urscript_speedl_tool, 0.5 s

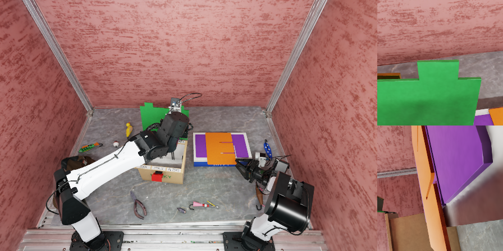R 242 803 426, -73 26 64, 18 97 -19, 33. L -37 565 497, 13 39 91, 99 1 -14, 11. Camera 892, 1 77 63, 100 -1 0

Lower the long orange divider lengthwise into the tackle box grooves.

speedl(in_tool([-0.001, -0.001, 0.028, 0.00, -0.02, 0.02]), a=5) # right
rq_move(164) # right
speedl(in_tool([0.000, 0.000, 0.000, 0.00, 0.00, 0.00]), a=5) # left
rq_move(224) # left
